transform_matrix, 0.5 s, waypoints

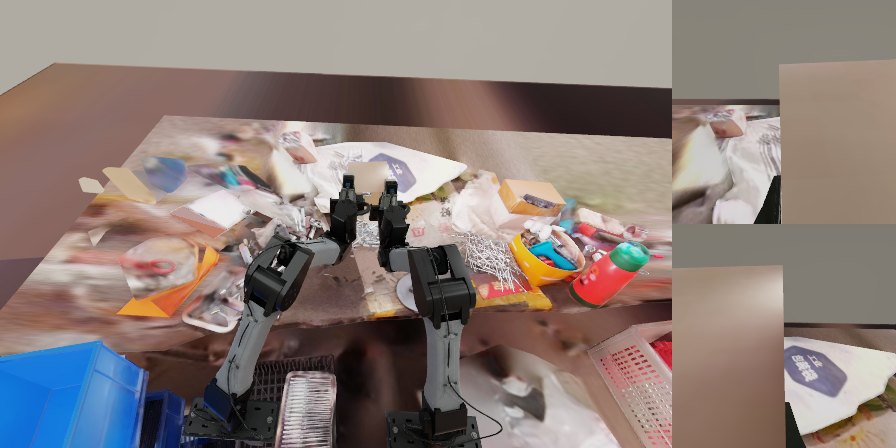R 597 -121 183, 100 4 6, 4 -100 2, 4. L 605 -4 191, 100 2 7, 2 -100 2, 4. Camera -116 -3 831, 66 3 -75, 6 -100 2
right matrix: -0.056 0.043 0.997 0.597 0.015 -0.999 0.044 -0.121 0.998 0.018 0.056 0.183; gripper: 0.004
left matrix: -0.071 0.021 0.997 0.605 0.014 -1.000 0.022 -0.004 0.997 0.016 0.071 0.191; gripper: 0.004

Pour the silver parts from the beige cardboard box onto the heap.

right matrix: -0.103 0.005 0.995 0.583 0.016 -1.000 0.007 -0.132 0.995 0.017 0.103 0.153; gripper: 0.000
left matrix: -0.125 0.007 0.992 0.584 -0.031 -1.000 0.003 -0.015 0.992 -0.030 0.125 0.163
